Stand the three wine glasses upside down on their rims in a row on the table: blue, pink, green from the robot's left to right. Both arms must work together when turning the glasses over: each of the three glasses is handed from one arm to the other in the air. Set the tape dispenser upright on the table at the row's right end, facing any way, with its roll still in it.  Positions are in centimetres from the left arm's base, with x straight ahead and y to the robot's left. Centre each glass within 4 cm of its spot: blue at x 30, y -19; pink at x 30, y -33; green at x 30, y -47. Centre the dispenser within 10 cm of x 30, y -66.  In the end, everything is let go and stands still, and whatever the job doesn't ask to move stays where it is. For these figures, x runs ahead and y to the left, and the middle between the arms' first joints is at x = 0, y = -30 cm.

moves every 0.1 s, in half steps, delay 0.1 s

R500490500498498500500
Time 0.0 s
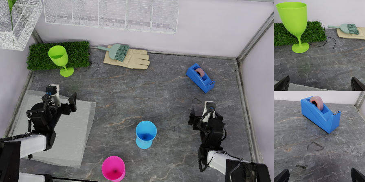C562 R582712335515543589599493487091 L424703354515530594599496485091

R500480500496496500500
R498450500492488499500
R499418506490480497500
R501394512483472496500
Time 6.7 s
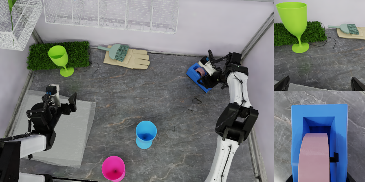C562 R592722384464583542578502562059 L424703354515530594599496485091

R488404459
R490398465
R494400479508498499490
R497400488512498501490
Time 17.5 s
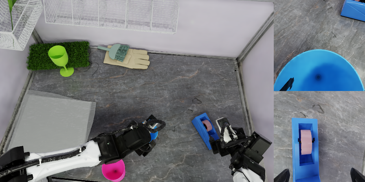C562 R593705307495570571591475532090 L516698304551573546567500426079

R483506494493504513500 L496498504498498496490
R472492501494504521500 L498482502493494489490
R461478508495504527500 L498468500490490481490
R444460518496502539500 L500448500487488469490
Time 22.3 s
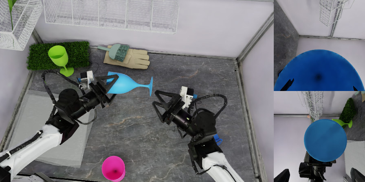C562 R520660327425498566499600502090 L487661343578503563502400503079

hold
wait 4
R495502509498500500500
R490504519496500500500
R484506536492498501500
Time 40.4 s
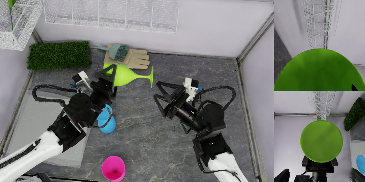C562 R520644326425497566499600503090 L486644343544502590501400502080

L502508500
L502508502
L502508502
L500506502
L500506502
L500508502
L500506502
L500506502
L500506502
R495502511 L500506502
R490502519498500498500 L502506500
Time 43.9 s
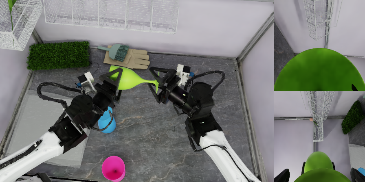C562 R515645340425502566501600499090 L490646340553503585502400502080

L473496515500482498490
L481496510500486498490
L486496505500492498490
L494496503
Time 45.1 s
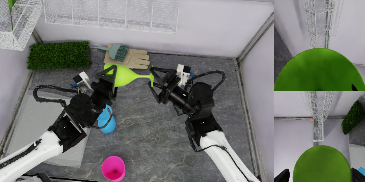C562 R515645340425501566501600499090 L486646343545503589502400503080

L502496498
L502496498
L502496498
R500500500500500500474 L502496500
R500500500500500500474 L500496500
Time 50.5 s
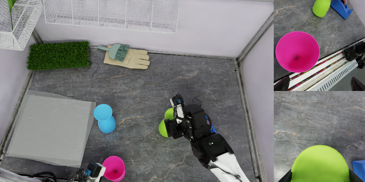C562 R541687317479576562594498535074 L483681256561566544578462450091

R496528498492500497490 L483514508513496513500
R498530498492500497490 L483514508513496513500
R498528498492500497490 L485512508513496513500
R498526498492500497490 L483510512513496511500
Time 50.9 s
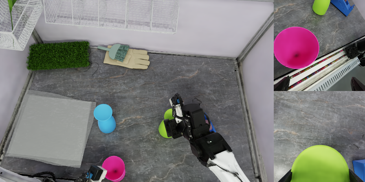C562 R541688317479577560594498535074 L483682254559568544578464449091

R498522498494500499490 L484508516513496509500
R498520496 L482506516513496509500
R498518496 L482506518513496509500
R498518496 L482506516513494509500
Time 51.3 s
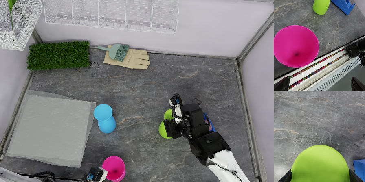C562 R541689317480578560594498535074 L483683254559568544579466449091

R498514498 L486506516511494507500
R498510498 L491504511509496505500
R498508498 L495500509
R498508498 L499500506
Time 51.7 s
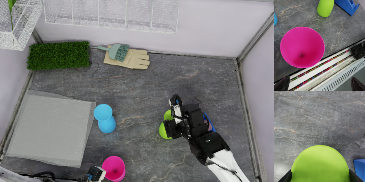C562 R541690317480578559594498535074 L481683255556568548580470449091

R498508498 L500500502
R498508498
R498508498
R498508498
R500508498
R500508498
R500508498
R500508498
R500508498498502500517 L501506508500496502500
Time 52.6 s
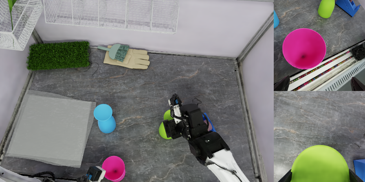C562 R541690317480578559594497535074 L480683256555568549581471449091

R500508498498502500517 L502510516500492504500
R502508496496500500513 L506526534505482514500
R502492498 L509540547508476521500
R502482498 L512552553509472527500
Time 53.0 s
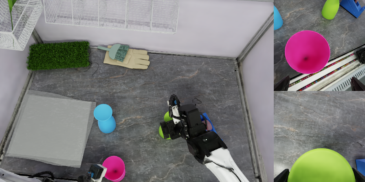C562 R541693317481579558594498535090 L481686259549569553585476453091

R504478498506502501500 L510554553509474527500
R505466493510500503500 L511548547507476525500
R507454489515500505500 L511542543506478523500
R507450487517500506500 L509532531504484518500
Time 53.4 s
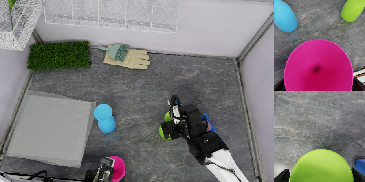C562 R541692317480579559594498535090 L483694267531572563593491464091

R507454485515500507500 L504522524503488512500
R506460483513500505500 L499512514501492506500
R508464483513500505500 L499506510500494504500
R507474485508500503500 L499504506
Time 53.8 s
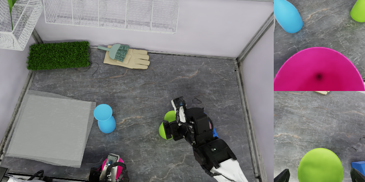C562 R541683316477571567594498535090 L484698271520572566596500471091

R507482485506500501500 L499504506
R505492489 L496504504500498502476
R503498492 L496502504500498502476
R503500492 L496502504500498502488
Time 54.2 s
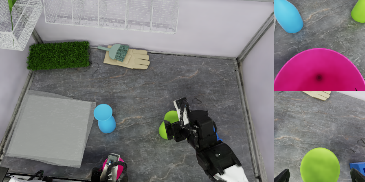C562 R542680315476568570594498535090 L484699271519572566596501472079

R503502494 L496502504500498502489
R503502494 L496502504500498502489
R503502494 L496502502500498502489
R499498494498500504500 L498494502500498498490
R498492498499500508500 L498486502499498494490
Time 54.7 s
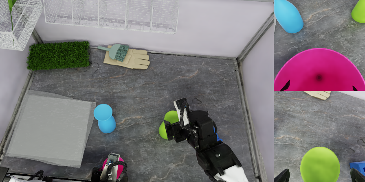C562 R542680314476568569594498534090 L484699272519572566596500472079

R490484503496502519500 L498462500496498484490
R487476507493504529500 L500438500495498472490
R481464512492504541500 L501412506494498458490
R476452519491506549500 L501398514491496451490
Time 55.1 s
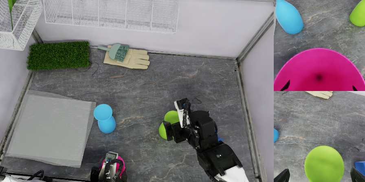C562 R541680313471568567594506534090 L484694272523572566596494473079

R476454517496504541500 L501424512494498462490
R472450517496502543500 L507434527494498462490
R472446519495502549500 L508440539494500460490
R478448522498504540500 L509452533494502466490
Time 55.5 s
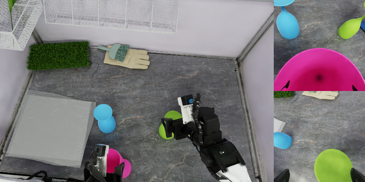C562 R538677314460566564592526530090 L483682276534568565594473478079

R476444525500504542500 L512458539494506462490
R472440523501502544500 L519466544492508463490
R476442525502502540500 L521474544492508465490
R477438527500504542500 L527460545494512458490
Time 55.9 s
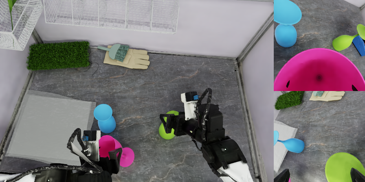C562 R536674315452561563587543526090 L482677285541564565590459484079

R475436527501504546500 L535452547493516452490
R478438524502504540500 L534454541495516456490
R479436526502504542500 L537446542497516452490
R477436527501504546500 L543442544498518446490
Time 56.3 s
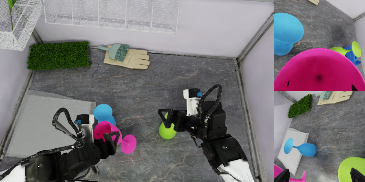C562 R532669317442553562577561520090 L480673297548559565582443491079

R481440526502504540500 L540444538499518450490
R480440524502504542500 L539436544501516448490
R480442524501504544500 L543426546502518443490
R482450522500504540500 L540430540505518447490
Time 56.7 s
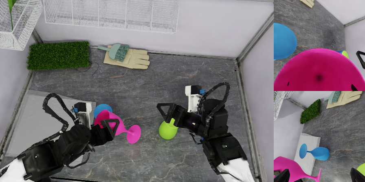C562 R529663319434542562564575516090 L481669307557553563570429496079

R482454522498504542500 L541430546504516445490
R482456522497504545500 L543426548504516443490
R484460522498504538500 L539428542505516447490
R484456522498504540500 L537420546506514443490
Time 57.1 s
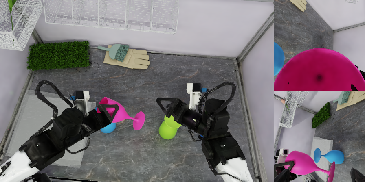C562 R526658321429531563548587512090 L482665318564544563556417501079

R482450522498504542500 L537408548508514439490
R484456520498502538500 L535408543510514445490
R482454518498502540500 L533404545512514444490
R479456514500502538500 L532394541514514444490
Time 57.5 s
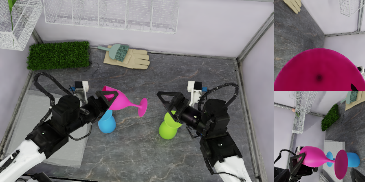C562 R525654324427521565532595506090 L483663328569535563540409507079

R479458514500502536500 L528388541516512446490
R485462514503502528500 L527392525519512454490
R492464515503502526500 L526394517522514458490
R493468513504502522500 L523400512522514461490
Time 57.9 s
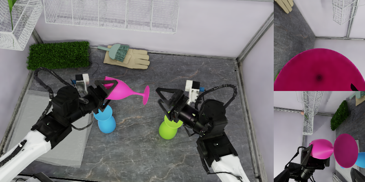C562 R522650324424511564517599503090 L484660336572526564524404511079

R493472511504502520500 L522406514521512466490
R493476511504502518500 L519412510521512468490
R495476511504504516500 L519414504521512472490
R495480513503504512500 L516416500521512474490
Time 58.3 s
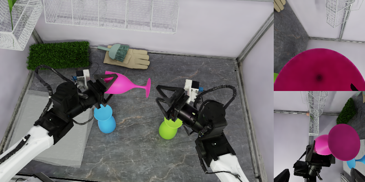C562 R521648325424505564507600501090 L485657341574519565515402512079

R497480512505504512500 L516418500522512476490
R497482512505504512500 L516418502522512476490
R497484512505504510500 L516422500522510476490
R499486510505504508500 L515426494522510480490
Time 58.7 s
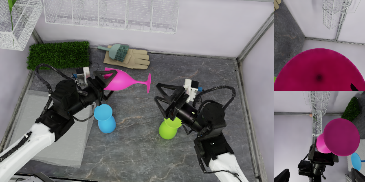C562 R520646326424502565502600500090 L485655343574515565509401513079

R499488508505504506500 L515428488522512482490
R501490508506504503500 L515430486523512486490
R501490508506504501500 L515432486523512486490
R501492508506504501500 L513434487523512486490
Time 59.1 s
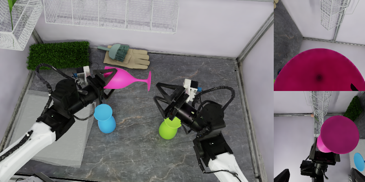C562 R520646326424500565500600500090 L485654344574514566507401513079

R501492506 L511438489521510488490
R500494504 L509450491517508490490
R500496502 L503464494513504493490
L502478496508502495490
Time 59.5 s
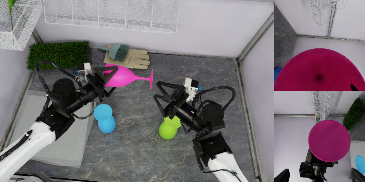C562 R520645327425498566499600502090 L487648343578505563503400505079

L500492496
hold
hold
hold
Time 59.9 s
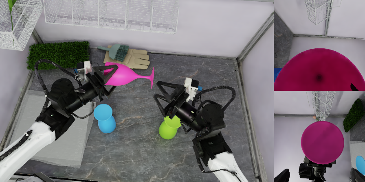C562 R520644327425498567499600502090 L487645343578502562501400503079

hold
R495504509498498498500
R490504519
R483504534494496499500 L498504500
R480492538 L498506500
R483478532500496500500 L500508502
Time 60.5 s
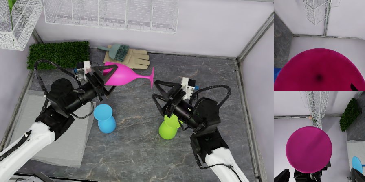C562 R519649329425502566500600498090 L487645342578502562500400502079

R487474526 L500506500
R488476523 L502506498
R490482523 L502506498
R492486521 L502506498
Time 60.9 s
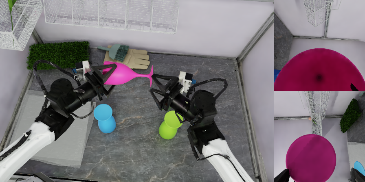C562 R517648335425503566501600497090 L486645343577502564501400503079

R494486517500498502500 L504502496
R496484517 L507500493
R496486519 L507500493
R496486519 L506500495
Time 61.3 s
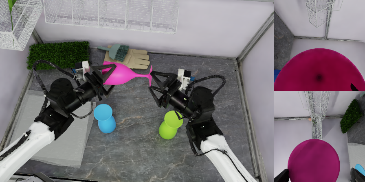C562 R516648338425503566501600497090 L486646343577503564501400504079

R497488514 L504498498
R499486508
R500486504
R500486504 L498498502
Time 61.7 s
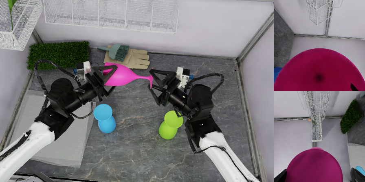C562 R515648340425503566501600497090 L487646342578503562501400504079

R500486504 L496498504
R500488502 L496498504
R502492500 L496502504
L496502504
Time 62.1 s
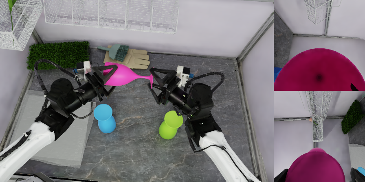C562 R515646340425502566500600497090 L487645342579502562501400503079

L496504504
L496504502
L498504502
L498504502
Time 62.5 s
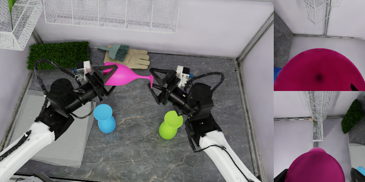C562 R515647340424502565500600497090 L487645342579502562501400503079

L498504502
L498504502
L498504502
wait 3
R500496500500500498473
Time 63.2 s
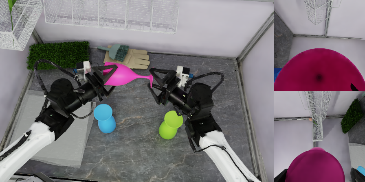C562 R515647340424502565500600496090 L487645342578502562501400503079

R500496500500500498473
R500500500500500498486
R500502500500502500490
R500502500500502500490
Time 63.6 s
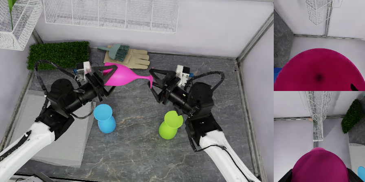C562 R515646340424502565500600497075 L487646342578503562501400504079

R502502500500502500490
L500498500502500500514
L500498500502500500513
L500498500502500500510
hold
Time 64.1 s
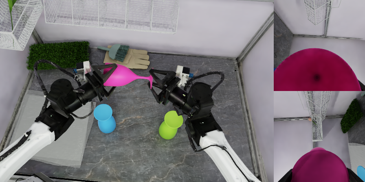C562 R515647340424503565500600496075 L487645343578502562500400503091

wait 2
L493504495
L487502489500498502500
L467502471504494500500
L449502459506492497500
R502502496502498496490 L437502452506490497500
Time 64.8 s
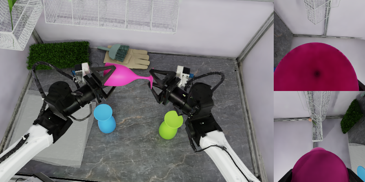C562 R515647340425503566500600496075 L485645339578501563500400501091

R503502494503498492490 L433498457508488497500
R507510485502496482490 L449502469504490498500
R510522477501496474490 L464510480500494500500
R517534468500494462490 L481514496
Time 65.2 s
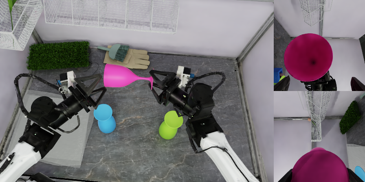C562 R516647339425505566505600498075 L475643332575495566497400495091

R522542463501494452490 L492520501494498503500
R524550461500492446490 L498522502494500503500
R524552459500492442490 L500522502494500503500
R526548459500490440490 L498518502494500503500
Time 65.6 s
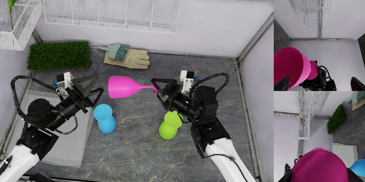C562 R519653334427520565526597499075 L474643331574494567497400495091

R528546457502492439490 L498514502
R526544459502492439490 L500514502
R522546460502492439490 L500514502
R507544467500492440490 L500512502
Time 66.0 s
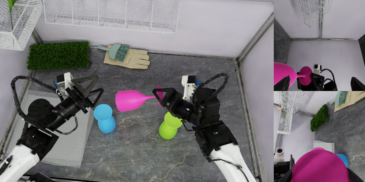C562 R524659328434539564552586502075 L474644331574495567497400495091

R491542469500490440490 L500508502
R475540476502490439490 L500506502
R470542487502492439490 L500504500
R467548495500496440490
